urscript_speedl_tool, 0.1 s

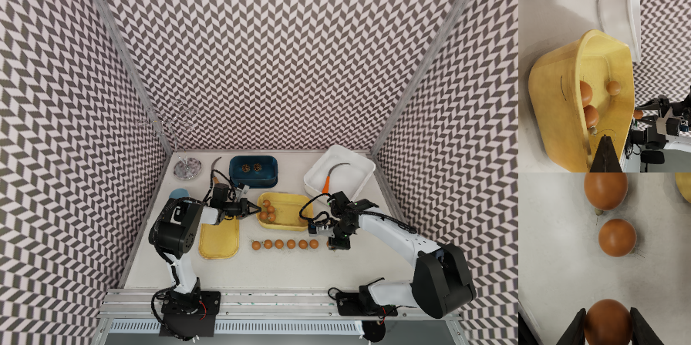R 275 811 300, -13 99 -6, 18 8 98, 36. L -6 806 446, 94 31 15, 34 -92 -17, 0. Camera 882, 0 78 63, 100 0 0

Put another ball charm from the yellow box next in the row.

speedl(in_tool([-0.003, 0.012, 0.082, -0.06, 0.01, 0.01]), a=5) # right
rq_move(173) # right
speedl(in_tool([-0.001, 0.002, 0.005, 0.00, 0.00, 0.00]), a=5) # left
rq_move(255) # left
